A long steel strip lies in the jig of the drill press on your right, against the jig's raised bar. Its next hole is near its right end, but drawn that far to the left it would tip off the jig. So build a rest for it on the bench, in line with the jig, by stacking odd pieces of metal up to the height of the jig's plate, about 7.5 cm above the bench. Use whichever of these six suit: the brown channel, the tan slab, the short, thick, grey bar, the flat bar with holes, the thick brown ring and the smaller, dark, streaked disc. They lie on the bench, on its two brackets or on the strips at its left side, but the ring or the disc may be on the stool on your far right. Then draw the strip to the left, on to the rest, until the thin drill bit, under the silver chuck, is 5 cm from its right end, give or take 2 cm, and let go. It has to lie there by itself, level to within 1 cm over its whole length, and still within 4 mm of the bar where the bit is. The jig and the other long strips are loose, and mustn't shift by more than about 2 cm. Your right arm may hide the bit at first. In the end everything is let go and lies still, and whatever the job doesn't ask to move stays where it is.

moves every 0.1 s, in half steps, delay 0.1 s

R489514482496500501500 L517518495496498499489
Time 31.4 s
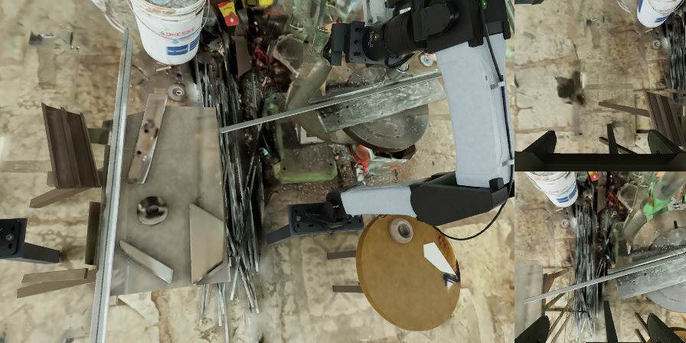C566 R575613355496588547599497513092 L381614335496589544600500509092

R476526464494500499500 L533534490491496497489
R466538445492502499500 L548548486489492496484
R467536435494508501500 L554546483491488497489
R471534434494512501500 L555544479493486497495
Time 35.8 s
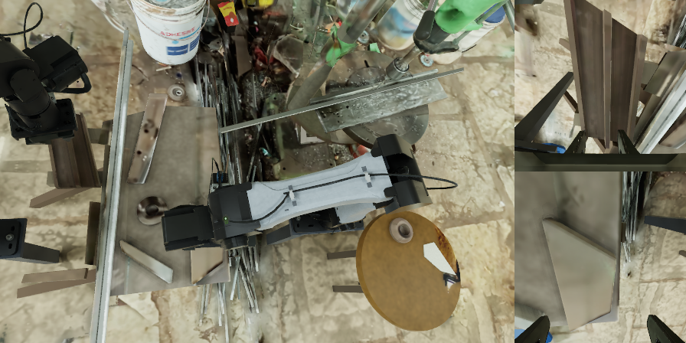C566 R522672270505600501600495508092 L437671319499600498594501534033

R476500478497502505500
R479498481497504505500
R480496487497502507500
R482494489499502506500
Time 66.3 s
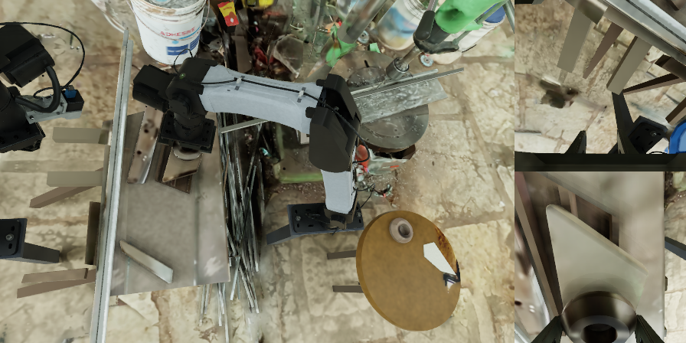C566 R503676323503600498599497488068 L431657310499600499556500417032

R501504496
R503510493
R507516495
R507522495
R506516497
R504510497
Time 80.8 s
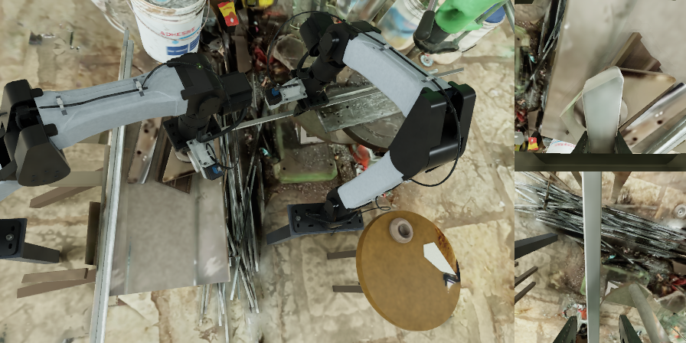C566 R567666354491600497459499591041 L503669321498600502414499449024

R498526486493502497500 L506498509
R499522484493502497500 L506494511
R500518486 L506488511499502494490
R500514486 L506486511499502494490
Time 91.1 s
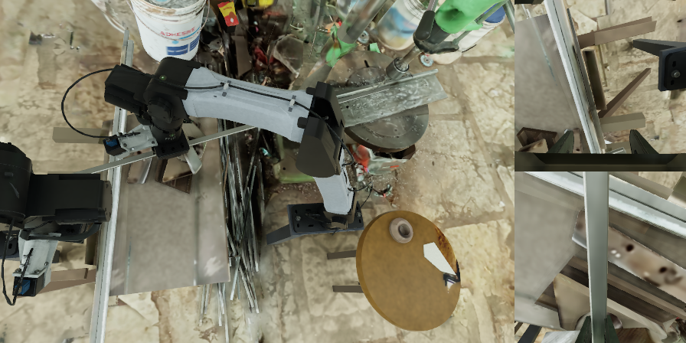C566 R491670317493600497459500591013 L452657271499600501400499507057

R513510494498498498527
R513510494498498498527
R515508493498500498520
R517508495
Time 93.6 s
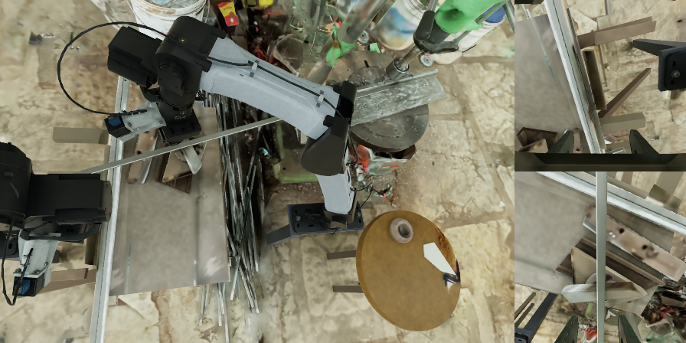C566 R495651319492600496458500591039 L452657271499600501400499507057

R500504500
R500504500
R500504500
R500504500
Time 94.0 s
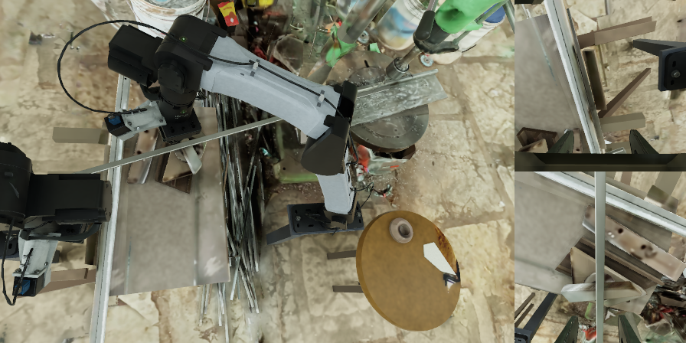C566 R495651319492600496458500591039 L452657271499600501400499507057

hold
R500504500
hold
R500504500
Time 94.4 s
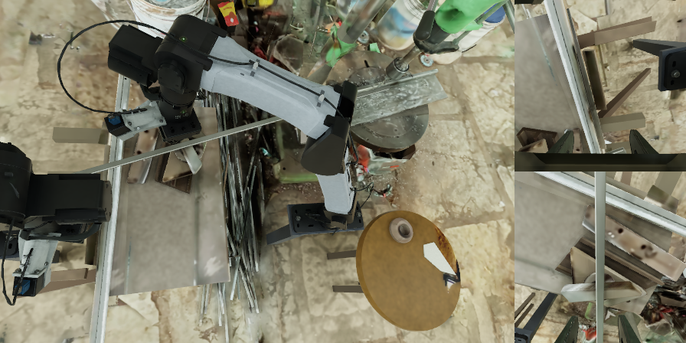C566 R495651319492600496458500591039 L452657271499600501400499507057

hold
hold
hold
hold
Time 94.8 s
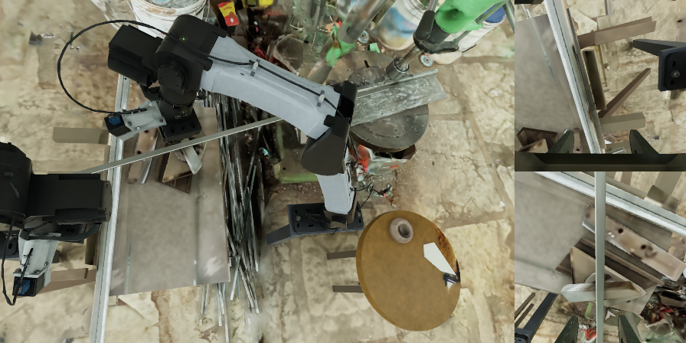C566 R495651319492600496458500591039 L452657271499600501400499507057

hold
hold
hold
hold
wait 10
done
